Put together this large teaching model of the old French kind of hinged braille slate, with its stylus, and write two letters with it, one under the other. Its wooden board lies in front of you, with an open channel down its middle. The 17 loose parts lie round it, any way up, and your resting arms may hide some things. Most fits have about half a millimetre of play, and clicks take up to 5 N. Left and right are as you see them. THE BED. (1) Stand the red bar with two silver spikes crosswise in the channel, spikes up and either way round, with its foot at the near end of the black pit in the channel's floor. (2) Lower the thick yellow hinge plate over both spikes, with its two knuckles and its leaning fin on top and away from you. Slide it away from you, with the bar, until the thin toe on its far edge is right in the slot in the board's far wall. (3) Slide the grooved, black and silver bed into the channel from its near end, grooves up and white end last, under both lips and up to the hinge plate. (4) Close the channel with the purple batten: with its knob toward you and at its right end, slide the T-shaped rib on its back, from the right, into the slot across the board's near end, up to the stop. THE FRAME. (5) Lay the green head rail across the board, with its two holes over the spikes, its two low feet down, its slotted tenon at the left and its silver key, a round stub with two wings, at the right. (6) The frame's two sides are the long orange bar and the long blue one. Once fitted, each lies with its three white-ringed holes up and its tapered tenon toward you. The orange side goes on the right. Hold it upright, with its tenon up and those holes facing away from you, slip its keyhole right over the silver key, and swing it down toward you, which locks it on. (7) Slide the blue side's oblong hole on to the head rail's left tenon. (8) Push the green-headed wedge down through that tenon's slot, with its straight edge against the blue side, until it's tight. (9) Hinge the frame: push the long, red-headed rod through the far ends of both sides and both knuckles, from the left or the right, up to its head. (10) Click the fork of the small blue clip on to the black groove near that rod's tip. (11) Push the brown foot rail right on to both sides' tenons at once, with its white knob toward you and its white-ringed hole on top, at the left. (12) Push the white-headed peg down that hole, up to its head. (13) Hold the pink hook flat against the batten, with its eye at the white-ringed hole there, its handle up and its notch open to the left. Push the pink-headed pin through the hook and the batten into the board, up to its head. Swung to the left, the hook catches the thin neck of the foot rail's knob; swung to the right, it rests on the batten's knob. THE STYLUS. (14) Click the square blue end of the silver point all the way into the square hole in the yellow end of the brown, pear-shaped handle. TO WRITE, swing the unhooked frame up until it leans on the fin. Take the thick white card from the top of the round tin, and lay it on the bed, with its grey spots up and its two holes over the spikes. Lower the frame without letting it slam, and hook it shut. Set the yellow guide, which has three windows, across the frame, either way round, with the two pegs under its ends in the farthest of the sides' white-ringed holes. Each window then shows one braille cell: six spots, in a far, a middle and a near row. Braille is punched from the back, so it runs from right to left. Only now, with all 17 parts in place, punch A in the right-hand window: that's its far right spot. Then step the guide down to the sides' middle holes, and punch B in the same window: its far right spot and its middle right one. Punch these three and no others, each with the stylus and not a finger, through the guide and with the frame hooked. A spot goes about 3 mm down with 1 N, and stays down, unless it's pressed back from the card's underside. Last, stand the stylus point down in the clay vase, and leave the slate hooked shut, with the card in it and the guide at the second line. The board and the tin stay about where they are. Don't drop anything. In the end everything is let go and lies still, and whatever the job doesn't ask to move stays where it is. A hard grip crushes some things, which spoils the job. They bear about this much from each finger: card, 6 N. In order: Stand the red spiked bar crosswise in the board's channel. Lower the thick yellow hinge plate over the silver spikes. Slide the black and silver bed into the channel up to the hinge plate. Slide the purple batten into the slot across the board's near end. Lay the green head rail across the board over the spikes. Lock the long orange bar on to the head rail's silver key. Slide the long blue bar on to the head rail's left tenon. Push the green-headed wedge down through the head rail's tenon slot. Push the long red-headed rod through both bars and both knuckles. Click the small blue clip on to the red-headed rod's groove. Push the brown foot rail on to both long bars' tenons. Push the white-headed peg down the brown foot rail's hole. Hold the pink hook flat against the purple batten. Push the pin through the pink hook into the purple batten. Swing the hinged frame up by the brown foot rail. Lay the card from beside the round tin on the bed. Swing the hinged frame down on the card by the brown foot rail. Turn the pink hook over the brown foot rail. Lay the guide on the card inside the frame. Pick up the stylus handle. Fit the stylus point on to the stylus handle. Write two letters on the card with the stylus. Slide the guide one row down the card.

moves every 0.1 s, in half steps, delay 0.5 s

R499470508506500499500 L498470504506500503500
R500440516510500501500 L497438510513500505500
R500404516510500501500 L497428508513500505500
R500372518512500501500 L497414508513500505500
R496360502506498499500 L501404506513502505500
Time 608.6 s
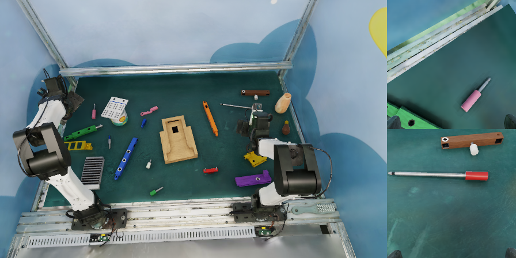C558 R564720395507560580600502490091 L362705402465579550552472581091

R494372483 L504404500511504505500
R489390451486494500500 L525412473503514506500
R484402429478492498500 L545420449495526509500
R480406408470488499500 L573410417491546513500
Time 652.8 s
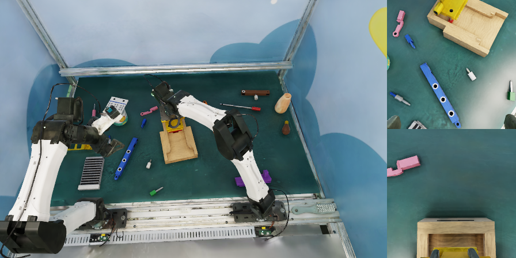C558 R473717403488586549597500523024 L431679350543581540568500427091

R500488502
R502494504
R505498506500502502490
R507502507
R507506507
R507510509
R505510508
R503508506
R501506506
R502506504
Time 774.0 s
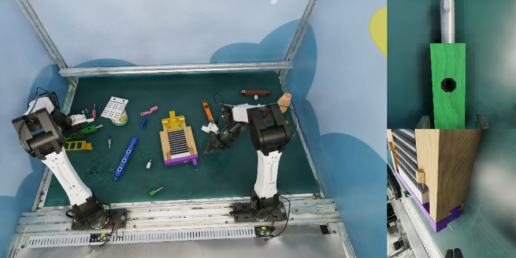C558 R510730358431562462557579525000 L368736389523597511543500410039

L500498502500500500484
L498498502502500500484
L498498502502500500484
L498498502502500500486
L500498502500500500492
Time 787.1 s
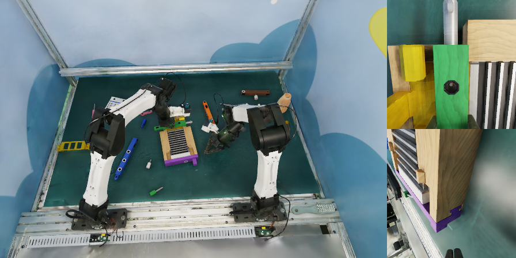C558 R510730359431562462557579525000 L475726393524597505523499403024

L496508502
L496508502
L496508502
L496508502
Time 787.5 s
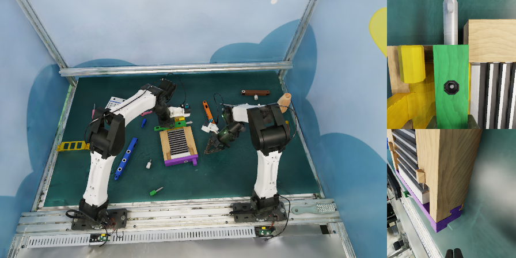C558 R510730359431562462557579525000 L475726393524597505523500403024

L496508502
L496508502
L496506502
L496508502
L496508502
L496508502
L496506502
L496508500
L496506502
R499482508504498496509 L502498500502500498514
R498464518509498491509 L508488499502500496509
R506460540511496473516 L508486499502500496505
R518468556509498455510 L508480501
R529478579513502432514 L500466500
R540490592515508418509 L492454501
R548512609520516407514 L488440499
R556532623524524405509 L486426498502500498500
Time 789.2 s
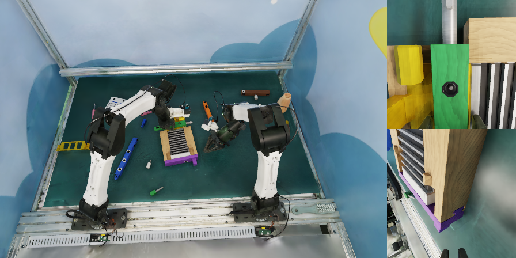C558 R510727361432564464558577528010 L475727393524597505523500403033

R556550621526530413507 L488428499
R553558619531532420500 L496434500
R546556587525526437500 L502440500506502497500
R536550566521520451500 L504442502508502495500
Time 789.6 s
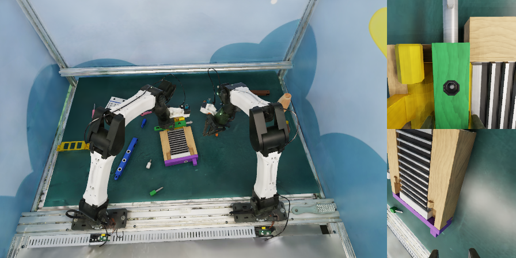C558 R512718378450583476575555537027 L474727393525597505523499403032

R523536542515514468500 L504442504508502495500
R513524531512510481500 L504448504508502495500
R505518524509506489500 L504446504508500495500
R500516520507504491500 L504446504509500495500
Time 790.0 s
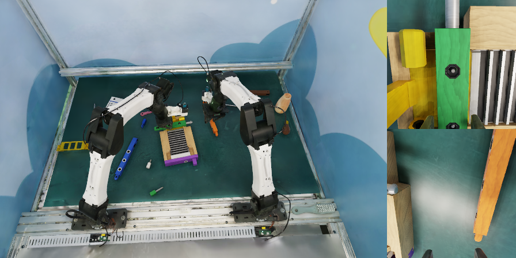C558 R517722396483598493592518533036 L472725393523597503524497403032

R498516518507504493500 L504446504509500495500
R498516518505504493500 L504446504509500495500
R496516519505502493500 L504448504508500495500
R496516517505502493500 L504448504508500495500
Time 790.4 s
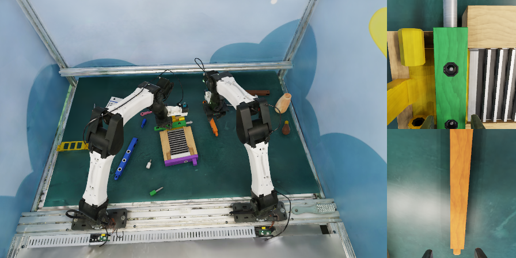C558 R521726401496600498596504528036 L472725393523597502523497403032

R498518514505502493500 L504454504508500495500
R497520512503502494500 L504460504506500497500
R497520512503502494500 L504464504506500497500
R497520512503502494500 L504464504506500497500
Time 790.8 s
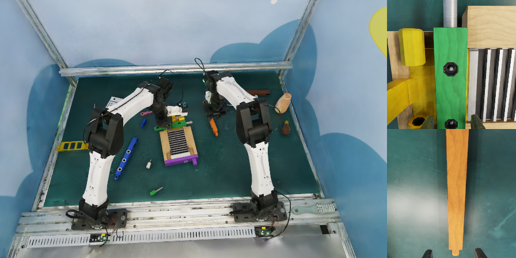C558 R522726401497600499596503528036 L472724393523597502523497403032

R497518512503502494500 L504466504506500497500
R497518512503502494500 L504466504506500497500
R497516512504502496500 L504466504506500497500
R497512512506502495500 L504466504506500497500
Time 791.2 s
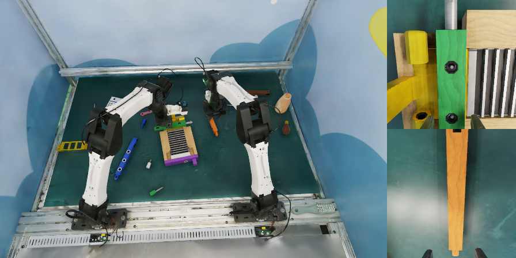C558 R522725402497600500596503528036 L472723393524597503523498403032

R495510513506502495500 L504466504506500497500
R497510512506502495500 L504468504506500497500
R497510510 L504476502
R497510510 L502488500
R497510508
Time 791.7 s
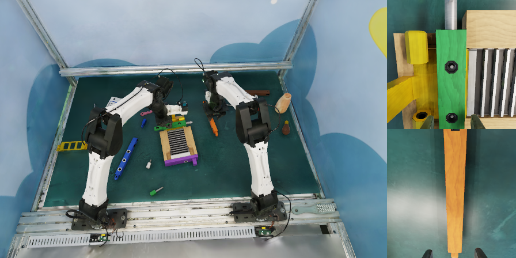C558 R522726402498600499596502527036 L472722393524597504523498403032

R497510508
R497510508
R497510508
R497510508
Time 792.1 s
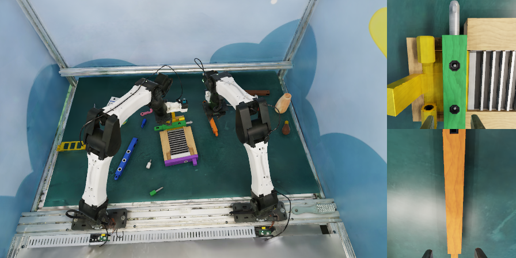C558 R522726402498600500596502527036 L472718394525597506523500403032

R497510508
R497510508 L502504498
R497510508 L502504498
R497510506 L502504498
R498510504 L502504498
R500506502 L502504498
R500504502
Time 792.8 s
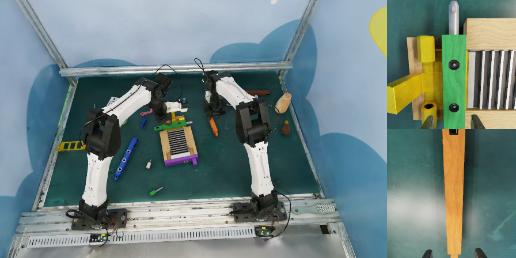C558 R522726402499600500596501527036 L472718394525597506523500403032

R502506498498500500500
R503506494496500502500
R502522496
R500536496498498500500
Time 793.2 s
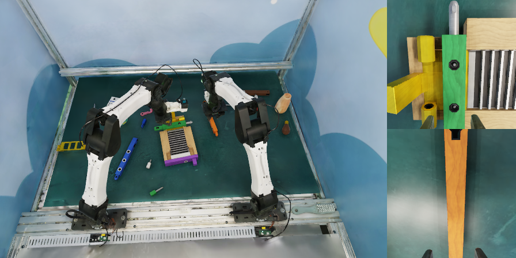C558 R521727403499600502596500527036 L472718394525597506523500403032

R500536496
R502540496
R500536498
R502534496498498498500
R501532494
R501532494
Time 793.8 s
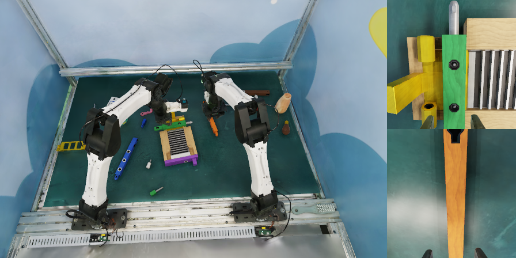C558 R521729403499600502596500527036 L472718394525597506523500403032

R501530494
R503526494
R503524492
R503524492
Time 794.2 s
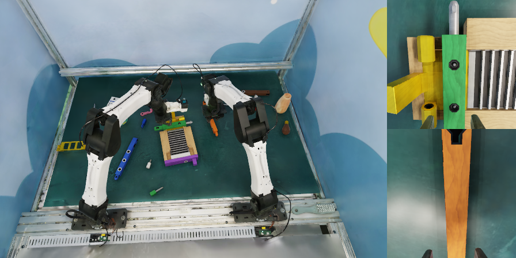C558 R521733404499600502596500527036 L472718394525597506523500403032

R503522492
R503518492
R503516490
R505514489
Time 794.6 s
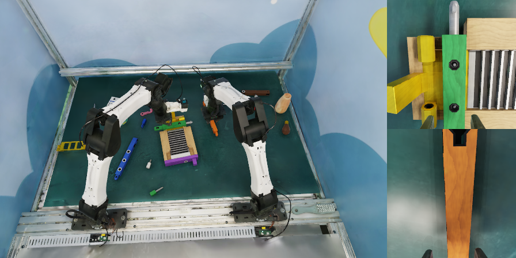C558 R521735404499600502596500527036 L472718394525597506523500403032

R505514489
R505512489
R505512489
R505512489
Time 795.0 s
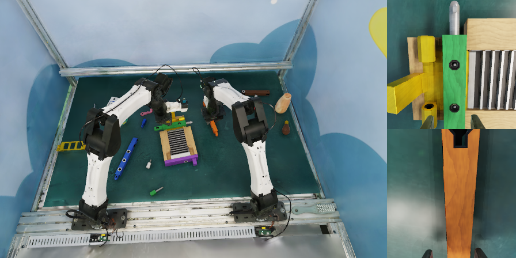C558 R520736404499600503596500527036 L472718394525597506524500403032

R505512489
R505512489
R503510492
R502506496
R502504498
R502504498
R502504498
